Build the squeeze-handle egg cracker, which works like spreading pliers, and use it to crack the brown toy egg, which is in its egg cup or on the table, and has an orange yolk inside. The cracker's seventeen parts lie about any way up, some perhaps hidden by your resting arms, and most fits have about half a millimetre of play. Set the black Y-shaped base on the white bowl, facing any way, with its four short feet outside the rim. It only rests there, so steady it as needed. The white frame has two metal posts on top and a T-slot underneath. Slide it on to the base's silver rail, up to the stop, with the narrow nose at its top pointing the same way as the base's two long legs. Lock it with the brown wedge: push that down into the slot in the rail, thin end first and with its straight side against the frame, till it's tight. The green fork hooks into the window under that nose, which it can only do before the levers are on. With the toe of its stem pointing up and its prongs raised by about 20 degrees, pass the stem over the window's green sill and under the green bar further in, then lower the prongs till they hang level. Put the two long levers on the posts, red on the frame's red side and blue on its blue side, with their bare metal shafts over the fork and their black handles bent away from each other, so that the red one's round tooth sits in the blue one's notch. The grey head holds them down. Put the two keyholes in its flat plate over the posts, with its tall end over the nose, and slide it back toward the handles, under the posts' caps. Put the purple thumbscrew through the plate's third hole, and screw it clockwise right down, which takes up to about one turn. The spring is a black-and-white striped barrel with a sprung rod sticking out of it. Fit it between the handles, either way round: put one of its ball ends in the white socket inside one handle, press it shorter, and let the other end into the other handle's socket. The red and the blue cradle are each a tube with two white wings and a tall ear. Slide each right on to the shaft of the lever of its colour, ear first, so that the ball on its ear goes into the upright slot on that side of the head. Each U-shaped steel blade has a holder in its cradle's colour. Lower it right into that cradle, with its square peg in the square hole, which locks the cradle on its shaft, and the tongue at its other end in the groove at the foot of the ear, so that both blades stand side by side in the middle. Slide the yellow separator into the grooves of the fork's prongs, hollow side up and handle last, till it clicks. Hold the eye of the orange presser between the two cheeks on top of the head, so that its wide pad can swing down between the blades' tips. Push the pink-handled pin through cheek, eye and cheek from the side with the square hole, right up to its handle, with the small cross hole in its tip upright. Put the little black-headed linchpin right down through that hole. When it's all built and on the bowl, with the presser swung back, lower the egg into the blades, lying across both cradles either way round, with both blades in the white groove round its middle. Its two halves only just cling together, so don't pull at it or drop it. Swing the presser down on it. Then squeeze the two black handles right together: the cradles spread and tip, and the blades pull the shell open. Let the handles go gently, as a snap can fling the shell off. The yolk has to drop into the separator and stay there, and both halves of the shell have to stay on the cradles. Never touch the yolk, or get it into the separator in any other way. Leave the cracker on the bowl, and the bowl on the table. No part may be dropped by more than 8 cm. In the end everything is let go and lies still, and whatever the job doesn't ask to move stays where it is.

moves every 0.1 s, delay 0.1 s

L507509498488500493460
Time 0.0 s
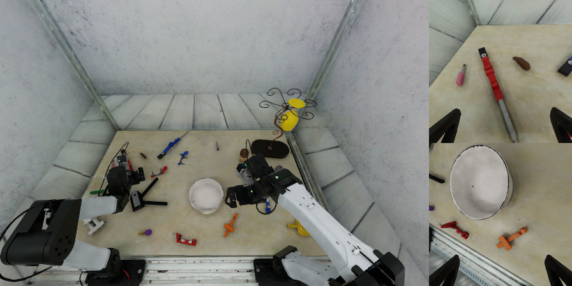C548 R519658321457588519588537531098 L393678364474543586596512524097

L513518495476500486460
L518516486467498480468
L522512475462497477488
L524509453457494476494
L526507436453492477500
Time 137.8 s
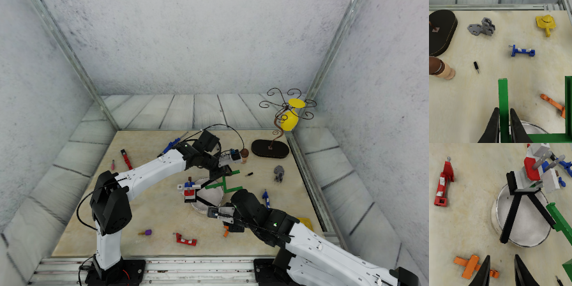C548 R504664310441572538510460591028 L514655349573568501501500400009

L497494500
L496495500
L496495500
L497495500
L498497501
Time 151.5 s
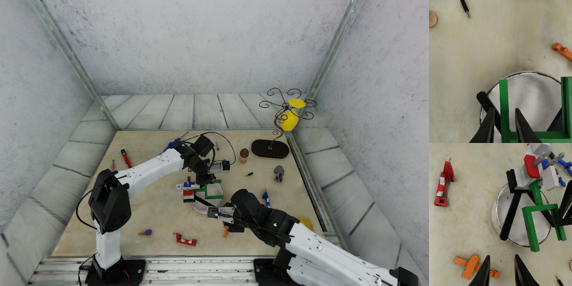C548 R504664310441572538510460591028 L496668348546589501501501400020

L499503499
L499503499
L499503499
L499503499
L499503499
L499503499
L499503499
L499503499
L499503499
L499503499
L499503499
L499503499
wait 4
L494486499
L487473498
L476462505500496499532
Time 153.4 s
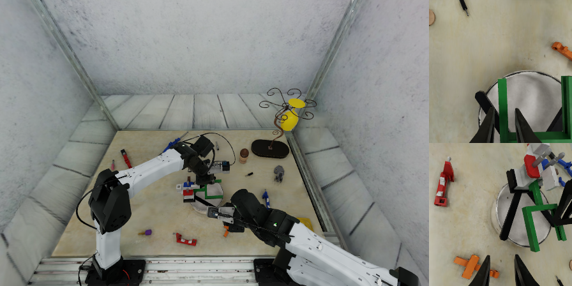C548 R504664310441572538510460591028 L495669348545589500501499400020

L471451511500493497532
L457449531499479494516
L449454544496466492500
L442467552493457491500
L441476556492453491500
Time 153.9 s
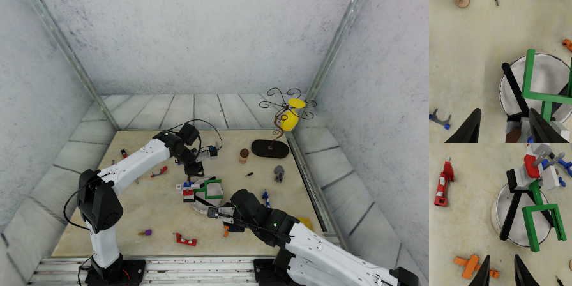C548 R504664310441572538510460591028 L480658358545589509524497403051

L440484555492452491500
L440489557494452492500
L436498555494452494500
L432506555494453496500
L427514549494454499500
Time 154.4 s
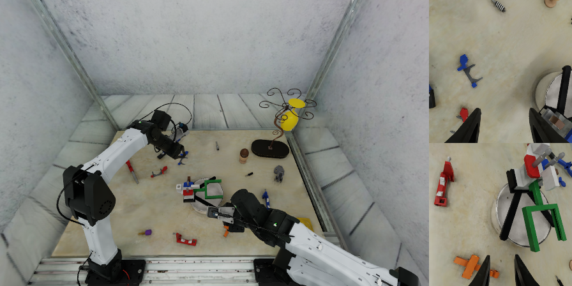C548 R504664310441572538510460591028 L454656377541587527574485434051

L423517545494454500500
L419516537495455502500
L417514532496456503500
L414513524496457504500
L411514518496458505500
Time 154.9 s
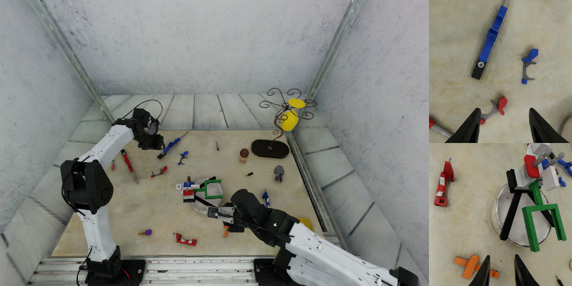C548 R504664310441572538510460591028 L424664389521591536598483486051

L409514509496459506500
L408514501495460507500
L412514493494461508500
L415514488494462509500
L434519490495471508500
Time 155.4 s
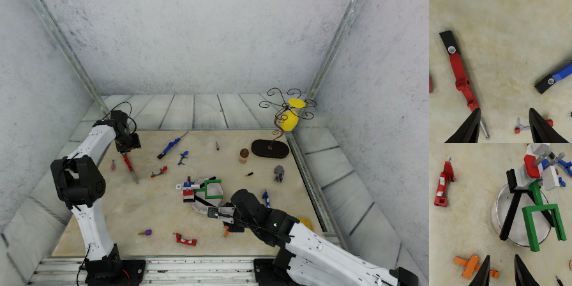C548 R504664310441572538510460591028 L392670390496594535593491535051

L450524494496481506500
L471519499497489504500
L484513501498494503500
L491507500499496502500
L493502501500497502500
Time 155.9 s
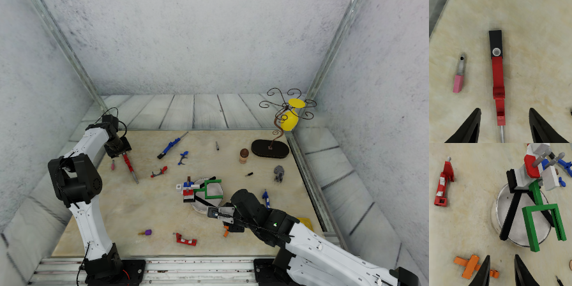C548 R504664310441572538510460591028 L378676388486595529585497553051

L493501500500497502500
L494502500499498502500
L494502499499498502500
L494502499
L494502499
L494502499499498502500
L494502499
L495502499
